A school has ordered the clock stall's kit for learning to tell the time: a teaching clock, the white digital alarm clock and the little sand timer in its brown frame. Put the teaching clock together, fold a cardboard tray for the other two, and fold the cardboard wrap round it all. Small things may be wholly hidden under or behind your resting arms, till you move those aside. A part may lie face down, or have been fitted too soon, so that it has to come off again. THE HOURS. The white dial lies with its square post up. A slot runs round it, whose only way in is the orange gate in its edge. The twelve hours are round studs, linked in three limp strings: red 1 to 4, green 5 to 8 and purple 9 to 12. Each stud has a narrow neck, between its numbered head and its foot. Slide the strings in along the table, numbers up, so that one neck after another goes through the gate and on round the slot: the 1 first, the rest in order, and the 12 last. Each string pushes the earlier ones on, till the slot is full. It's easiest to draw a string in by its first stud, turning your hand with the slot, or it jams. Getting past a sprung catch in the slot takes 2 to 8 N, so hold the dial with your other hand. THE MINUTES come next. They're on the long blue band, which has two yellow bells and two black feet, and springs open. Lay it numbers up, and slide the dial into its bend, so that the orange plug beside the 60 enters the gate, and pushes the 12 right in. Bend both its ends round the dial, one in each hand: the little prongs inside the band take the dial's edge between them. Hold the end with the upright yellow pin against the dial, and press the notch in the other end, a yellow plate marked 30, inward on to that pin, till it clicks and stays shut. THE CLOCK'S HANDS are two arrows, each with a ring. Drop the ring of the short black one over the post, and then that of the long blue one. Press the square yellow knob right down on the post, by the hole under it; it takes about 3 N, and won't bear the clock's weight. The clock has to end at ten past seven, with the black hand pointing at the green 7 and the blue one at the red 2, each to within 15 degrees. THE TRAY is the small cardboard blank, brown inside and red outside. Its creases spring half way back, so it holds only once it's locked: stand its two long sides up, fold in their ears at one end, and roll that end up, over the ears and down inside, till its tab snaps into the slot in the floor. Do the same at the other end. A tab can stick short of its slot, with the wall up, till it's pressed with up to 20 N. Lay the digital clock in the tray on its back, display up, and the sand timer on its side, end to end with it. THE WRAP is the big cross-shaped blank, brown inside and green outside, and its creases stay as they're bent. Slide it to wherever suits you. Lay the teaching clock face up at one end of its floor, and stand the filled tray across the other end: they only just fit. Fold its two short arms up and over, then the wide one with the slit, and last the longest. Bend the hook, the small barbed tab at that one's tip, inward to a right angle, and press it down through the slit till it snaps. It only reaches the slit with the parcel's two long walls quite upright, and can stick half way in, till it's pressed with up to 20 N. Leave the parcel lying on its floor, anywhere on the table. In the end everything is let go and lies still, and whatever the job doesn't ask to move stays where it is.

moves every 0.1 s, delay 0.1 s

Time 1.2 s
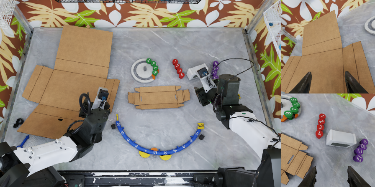C566 R559694345479568571584476548051 L456690330488535593585551492049

R470513489485471497492 L528518489485508526492
R469511488486470499488 L530517490486509525488
R469511487487469500492 L529516490486510525491
R469511486488469501489 L529516490486510524487
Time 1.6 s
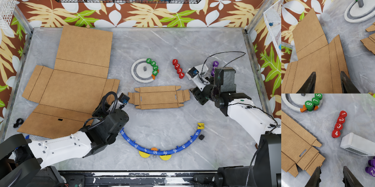C566 R552697345465577554568481571036 L468695327490546588570566474033

R469510485489469503492 L529516490487511524492
R469509485490469505495 L530516489487513524495
R469508485490468506500 L530516489487514524500
R469507484491468508500 L532516488486516523500
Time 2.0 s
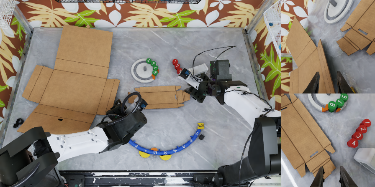C566 R545700345452580536546488588028 L480698325492554584551575457025

R468506483492469509500 L533516489486517522500
R470505481493471511500 L530516489487517521500
R473504482493474511500 L526516489488515519500
R477502483494477511500 L521514490490513517500
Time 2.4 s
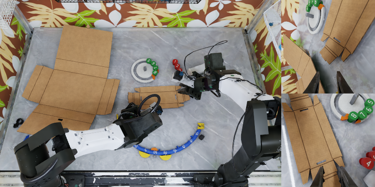C566 R538702344440578518522493597028 L492702323495562578529576442025

R482500484495484509500 L512510492493509512500
R484499484495486508500 L509509494494508510500
R485498485495488508500 L508508495494507509500
R485499488495489508500 L511507496495507508500
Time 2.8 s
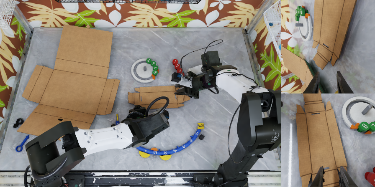C566 R535703344435575510508494599028 L496704322496566575517574435025

R486500487494491507500 L510506495496506507500
R487500487494491507500 L508506495496506507500
R488499487494492507500 L508506496496505507500
R489499488494492507500 L508506496496505506500
